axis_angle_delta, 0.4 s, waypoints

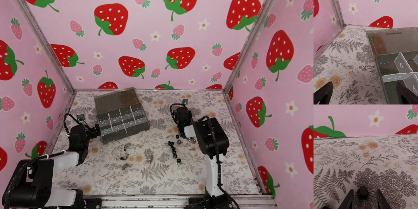R 528 -235 47, 90 -19 -40, -19 -98 5, 36. L 383 332 105, 90 20 -39, 21 -98 -2, 95. Camera -106 -53 892, 63 -1 -78, -1 -100 0

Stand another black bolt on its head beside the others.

right position: -8.1 2.3 1.9; rotation: 0.15 0.93 0.34 28.7; gripper: 2.6
left position: 0.0 0.0 0.0
